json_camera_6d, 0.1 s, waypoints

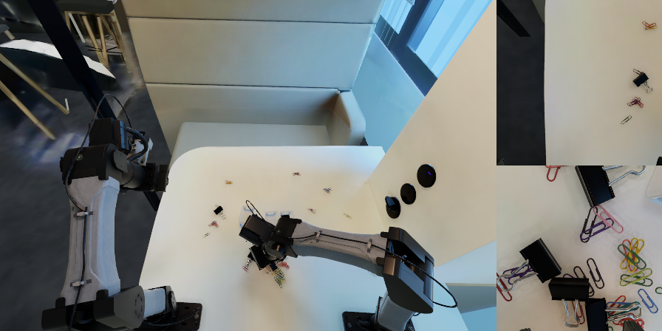R 56 288 766, -11 48 87, 89 -35 30, 53. L -271 42 648, 2 19 98, 100 2 -2, 92. Camera 846, 1 -63 -78
{"right": {"position": [0.056, 0.288, 0.766], "rotation": [-0.452, -0.806, 0.383, 0.886, -0.353, 0.302], "gripper": 0.053}, "left": {"position": [-0.271, 0.042, 0.648], "rotation": [0.019, -0.982, 0.190, 1.000, 0.016, -0.019], "gripper": 0.092}}

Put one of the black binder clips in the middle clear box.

{"right": {"position": [0.052, 0.301, 0.772], "rotation": [-0.532, -0.756, 0.381, 0.840, -0.416, 0.347], "gripper": 0.054}, "left": {"position": [-0.271, 0.042, 0.647], "rotation": [0.019, -0.982, 0.188, 1.000, 0.016, -0.018], "gripper": 0.092}}
